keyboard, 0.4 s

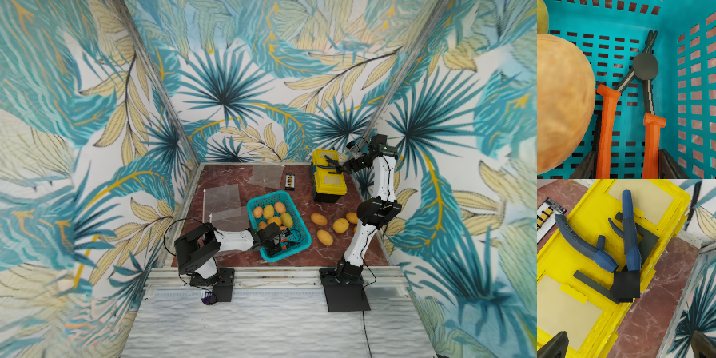R 458 635 603, -15 84 52, 88 -13 46, 93. L 65 875 247, 53 84 11, 39 -12 -91, 47. Camera 905, 1 78 62, 100 -2 0

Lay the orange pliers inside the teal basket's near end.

R> a8 f19 w10 k2 e1 x28 L> r3 z11
